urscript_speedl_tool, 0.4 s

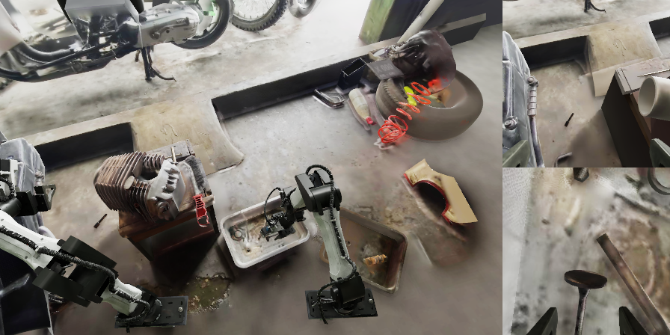R 100 1185 464, -45 88 -16, -50 -10 86, 50. L -585 676 388, -4 56 83, 100 -3 6, 94. Camera 865, 0 83 56, 100 0 0

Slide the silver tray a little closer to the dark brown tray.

speedl(in_tool([0.042, -0.009, -0.068, 0.04, 0.00, 0.02]), a=5) # right
rq_move(119) # right
speedl(in_tool([0.000, 0.000, 0.000, 0.00, 0.00, 0.00]), a=5) # left
rq_move(0) # left
